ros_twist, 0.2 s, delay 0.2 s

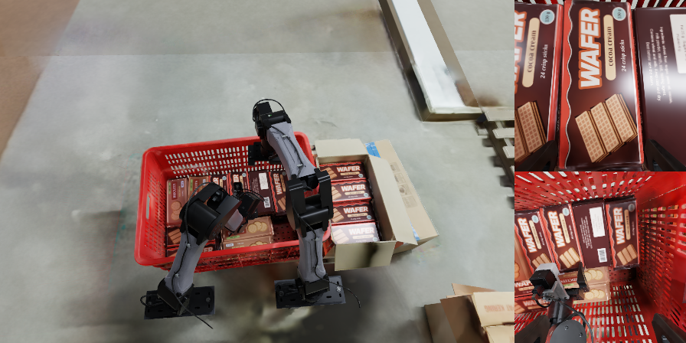R 402 -108 432, 8 2 -100, -8 -100 -2, 91. L 347 3 194, 60 0 -80, 2 -100 2, 80. Camera -86 -44 1294, 47 -2 -88, -7 -100 -1

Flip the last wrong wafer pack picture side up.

right_twist: {linear: {x: 0.000, y: 0.000, z: 0.000}, angular: {x: 0.00, y: 0.00, z: 0.00}}
right_gripper: {position: 0.092}
left_twist: {linear: {x: -0.001, y: -0.002, z: 0.001}, angular: {x: 0.00, y: 0.00, z: 0.00}}
left_gripper: {position: 0.079}
